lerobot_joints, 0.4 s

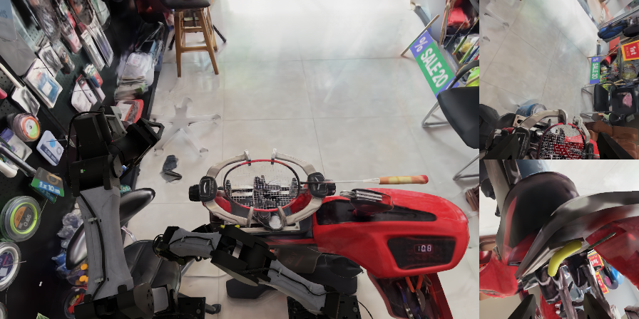R joints 70 143 107 -79 46 -29, 241 87 944, 56 -53 -63, 82 45 35, 43. L joints 14 80 98 -54 31 -35, 375 239 1321, 79 -33 -51, 18 -68 71, 69. Camera -90 4 1902, 55 1 -83, -1 -100 -2
{"right_j1.pos": 69.9, "right_j2.pos": 143.0, "right_j3.pos": 107.2, "right_j4.pos": -79.4, "right_j5.pos": 46.0, "right_j6.pos": -28.5, "right_grip.pos": 47, "left_j1.pos": 14.2, "left_j2.pos": 79.6, "left_j3.pos": 98.3, "left_j4.pos": -54.4, "left_j5.pos": 31.4, "left_j6.pos": -35.3, "left_grip.pos": 75}

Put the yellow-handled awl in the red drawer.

{"right_j1.pos": 67.7, "right_j2.pos": 144.2, "right_j3.pos": 108.9, "right_j4.pos": -79.1, "right_j5.pos": 43.8, "right_j6.pos": -29.4, "right_grip.pos": 48, "left_j1.pos": 14.2, "left_j2.pos": 79.6, "left_j3.pos": 98.3, "left_j4.pos": -54.4, "left_j5.pos": 31.4, "left_j6.pos": -35.3, "left_grip.pos": 75}
